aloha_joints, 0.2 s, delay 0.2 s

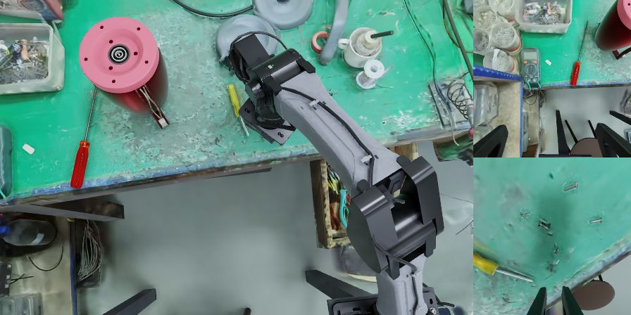R joints 25 129 107 -70 1 69, 387 -128 50, -3 -1 -100, -70 -72 3, 17. L joints 13 76 100 -84 6 11, 273 358 320, 49 2 -87, 1 -100 -2, 92. Camera 183 -41 801, 20 -2 -98, -11 -99 0
[0.221, 1.328, 1.737, -1.468, 0.103, 0.198, 1.00, 0.431, 2.245, 1.872, -1.215, 0.011, 1.204, 0.19]

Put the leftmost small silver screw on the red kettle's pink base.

[0.221, 1.328, 1.737, -1.468, 0.103, 0.198, 1.00, 0.426, 2.269, 1.798, -1.105, 0.004, 1.203, 0.18]
